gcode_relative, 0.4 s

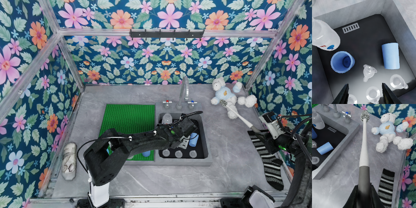R 230 -354 245, 72 22 -66, 44 -88 19, 19. L 289 -41 102, 50 -26 -82, -40 -92 4, 51. Camera -116 86 856, 63 -2 -77, -1 -100 1

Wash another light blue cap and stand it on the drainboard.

T1 G91 G1 X0.0 Y0.0 Z0.0 A0.0 B0.0 C0.0 S0.0
T2 G91 G1 X-3.1 Y-30.2 Z-14.1 A-0.6 B0.6 C0.6 S51.7
